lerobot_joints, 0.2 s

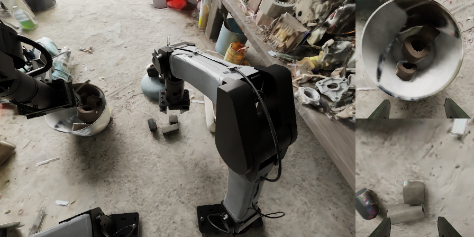R joints 23 117 94 -68 0 24, 357 -39 82, 0 0 -100, -2 -100 0, 55. L joints 16 84 78 -62 0 0, 321 281 199, 36 10 -93, 27 -96 0, 66. Camera 60 -10 557, 48 -8 -87, -8 -100 4
{"right_j1.pos": 23.1, "right_j2.pos": 116.6, "right_j3.pos": 94.4, "right_j4.pos": -67.9, "right_j5.pos": 0.0, "right_j6.pos": 24.1, "right_grip.pos": 59, "left_j1.pos": 16.2, "left_j2.pos": 84.1, "left_j3.pos": 78.4, "left_j4.pos": -62.4, "left_j5.pos": 0.2, "left_j6.pos": 0.1, "left_grip.pos": 71}

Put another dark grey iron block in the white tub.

{"right_j1.pos": 23.1, "right_j2.pos": 117.6, "right_j3.pos": 90.9, "right_j4.pos": -63.4, "right_j5.pos": 0.0, "right_j6.pos": 24.2, "right_grip.pos": 59, "left_j1.pos": 16.2, "left_j2.pos": 84.2, "left_j3.pos": 78.4, "left_j4.pos": -62.4, "left_j5.pos": 0.2, "left_j6.pos": 0.1, "left_grip.pos": 71}
